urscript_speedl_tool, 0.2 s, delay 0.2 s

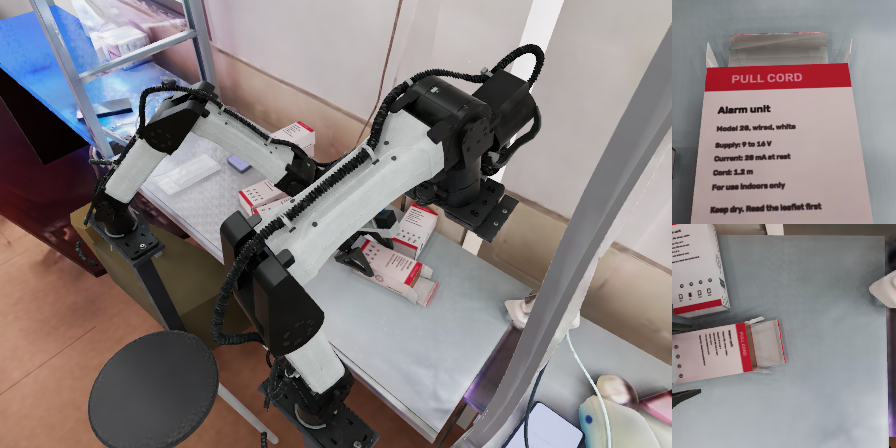R 183 450 447, 29 89 36, 75 2 -66, 94. L 91 704 564, 64 64 -43, -55 0 -83, 82. Camera 750, 0 73 69, 100 0 0

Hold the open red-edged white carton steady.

speedl(in_tool([0.000, 0.000, 0.000, 0.00, 0.00, 0.00]), a=5) # right
rq_move(0) # right
speedl(in_tool([-0.015, 0.003, 0.025, 0.00, 0.00, 0.00]), a=5) # left
rq_move(35) # left
